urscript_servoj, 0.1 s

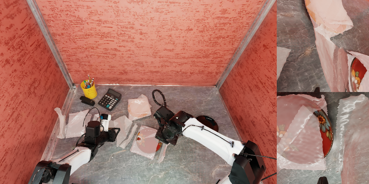R joints 42 96 78 -63 -5 68, 248 -73 117, 7 14 -99, -43 -89 -16, 0. L joints -9 79 25 18 28 -21, 324 173 81, 63 -58 -52, -28 -79 54, 15. Camera -64 66 870, 65 -1 -76, 0 -100 2
servoj([0.7271, 1.6772, 1.3584, -1.0931, -0.0841, 1.1844]) # right
rq_move(255) # right
servoj([-0.1528, 1.3782, 0.4317, 0.3189, 0.4964, -0.3621]) # left
rq_move(214) # left

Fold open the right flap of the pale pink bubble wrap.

servoj([0.6696, 1.5133, 1.1486, -0.9812, -0.1289, 1.1158]) # right
rq_move(255) # left
